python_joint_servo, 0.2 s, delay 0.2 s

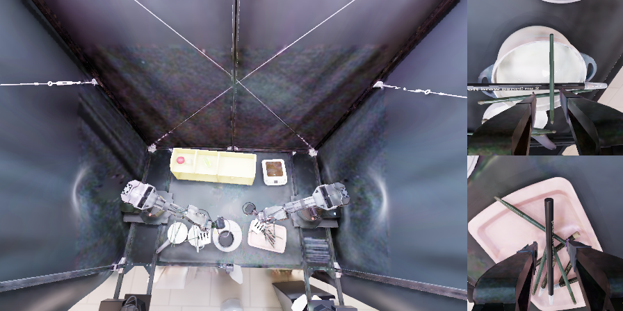R joints 12 -1 37 7 50 46, -96 -166 68, -12 5 -99, 79 -60 -13, 24. L joints -18 6 20 -13 69 -31, -151 166 108, -17 16 -97, -95 -30 12, 21. Camera -216 3 1248, 44 -1 -90, 2 -100 2
right.servo_j([0.216, -0.025, 0.638, 0.129, 0.866, 0.798])
right.gripper.move(0.024)
left.servo_j([-0.315, 0.107, 0.352, -0.228, 1.205, -0.533])
left.gripper.move(0.021)

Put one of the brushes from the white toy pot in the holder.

left.servo_j([-0.298, 0.129, 0.332, -0.254, 1.213, -0.489])
